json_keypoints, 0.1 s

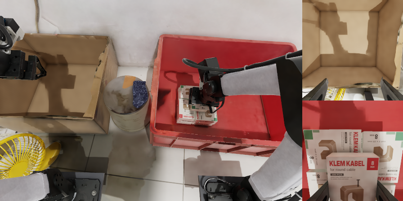R 344 -190 106, 26 -2 -97, -6 -100 1, 65. L 310 368 340, 36 0 -93, -1 -100 0, 83. Camera 46 6 730, 43 1 -90, 3 -100 0
{"right": {"points": [312.4, -187.4, 222.3, 346.3, -147.8, 106.1, 341.1, -232.9, 106.9]}, "left": {"points": [266.8, 368.6, 452.2, 310.1, 316.4, 340.6, 310.6, 419.5, 340.2]}}

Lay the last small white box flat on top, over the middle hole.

{"right": {"points": [312.2, -187.3, 222.2, 345.9, -151.9, 106.0, 341.2, -228.9, 106.8]}, "left": {"points": [266.8, 368.5, 452.1, 310.1, 315.9, 340.5, 310.7, 419.7, 340.1]}}
